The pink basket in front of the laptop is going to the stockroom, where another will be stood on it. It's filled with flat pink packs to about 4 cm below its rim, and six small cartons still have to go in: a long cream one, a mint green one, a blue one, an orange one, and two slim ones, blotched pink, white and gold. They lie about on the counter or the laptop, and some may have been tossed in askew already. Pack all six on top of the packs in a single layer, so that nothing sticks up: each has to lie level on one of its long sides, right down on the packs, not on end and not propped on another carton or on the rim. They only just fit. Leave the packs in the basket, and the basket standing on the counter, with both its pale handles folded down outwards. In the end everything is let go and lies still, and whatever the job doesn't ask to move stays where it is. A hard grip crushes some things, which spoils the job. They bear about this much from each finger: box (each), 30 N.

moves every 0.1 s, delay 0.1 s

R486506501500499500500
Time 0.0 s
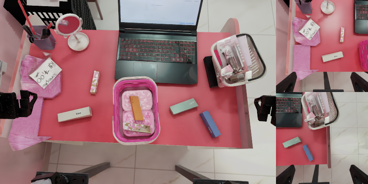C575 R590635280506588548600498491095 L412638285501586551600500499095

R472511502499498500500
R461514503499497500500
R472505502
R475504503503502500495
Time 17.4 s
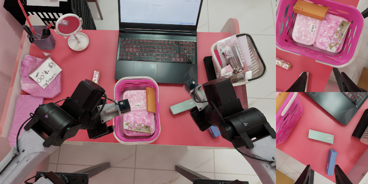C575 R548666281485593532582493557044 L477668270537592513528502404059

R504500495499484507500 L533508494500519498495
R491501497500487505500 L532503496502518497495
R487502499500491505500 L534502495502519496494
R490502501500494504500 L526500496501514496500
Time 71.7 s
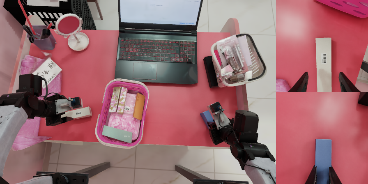C575 R568703275481586547592500538020 L430696282537592511523502403054

hold
hold
L500498501
L500498501
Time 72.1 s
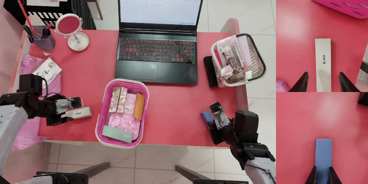C575 R568703275481586547592500538020 L430696282538592510523501403054

L500498501
hold
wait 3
R490480501500502500500
R481460503500504501500
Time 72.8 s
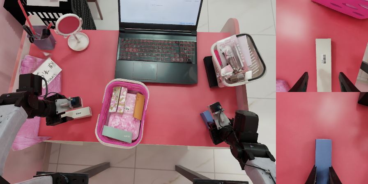C575 R568703275481586547592499538020 L430695282538592510523501403054

R470454506500507502500
R468456512501511502500
R467468510499514502500
R479481506498514502500
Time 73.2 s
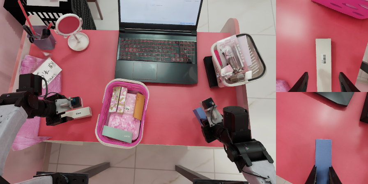C575 R555691276481586547593500538020 L430695282538592510523501403054

R480480509499516502500
R478477512500516502500
R468471515501515502500
R476474514502513502500
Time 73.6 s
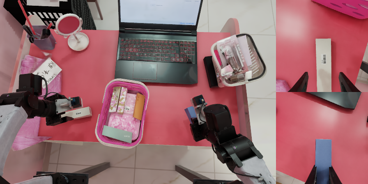C575 R545687277484587546595502530020 L430695282538592510523501403054

R478475514502515502500
R477476513502515502500
R468472514502515502500
R476476513502513502500
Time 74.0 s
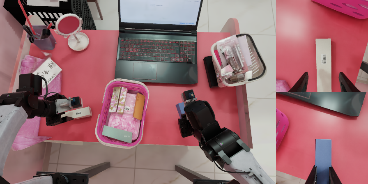C575 R535682279487587547598503522020 L430695282538592510523501403054

R477475513502513502500
R477476512502514501500
R468472513502514501500
R476476512502512501500
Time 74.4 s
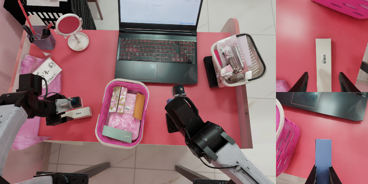C575 R525676282490587548599505513020 L430695282538592510523501403054

R478478512502513501500
R477480511502514500500
R468479512502514500500
R475483510502511501500
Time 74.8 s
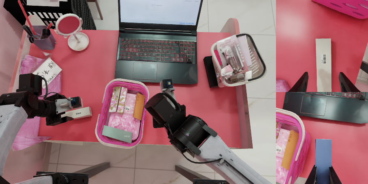C575 R514671284493587548600506505020 L430696282538592510523501403054

R477488510502513501500
R476491511502514500500
R467492513502514500500
R473493511503512500500
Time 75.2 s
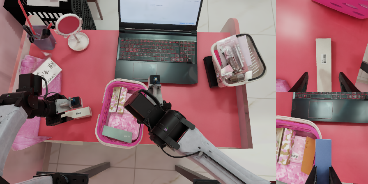C575 R503669287495587549600508496020 L430695282538592510523502403054

R481495509502511500500
R487494509503511499500
R486493510503510499500
R487495509503508499500
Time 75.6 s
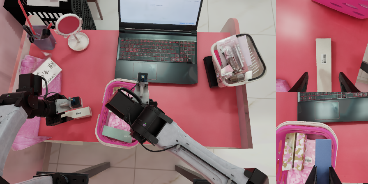C575 R495669289498587549599509488020 L430695282538592510523502403054

R491496507503507499500
R494496507503506498500
R495495507503506498500
R494494507503505499500
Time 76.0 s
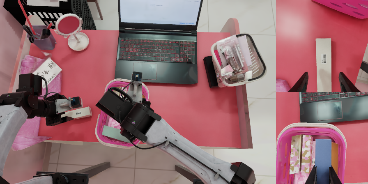C575 R491670289500587549598509484020 L430695282538592510523502403054

R494495506503505499500
R495496506503505498500
R497496506503504498500
R499496505503503498500
